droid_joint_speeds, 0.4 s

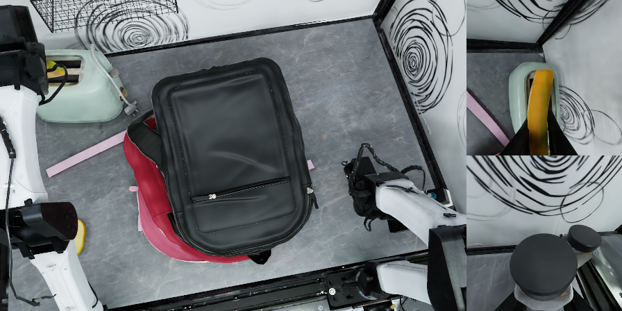R joints -2 85 29 -52 61 105, 136 -458 81, -16 -88 -45, -99 15 6, 46. L joints -1 136 148 -66 -24 -79, 572 369 244, 55 40 -73, 83 -18 53, 15. Camera 76 8 894, 32 -6 -95, -18 -98 0

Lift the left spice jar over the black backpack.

[0.00, 0.00, -0.01, 0.03, 0.01, -0.02, 0.65, 0.00, 0.01, 0.04, -0.02, 0.01, 0.00, 1.00]
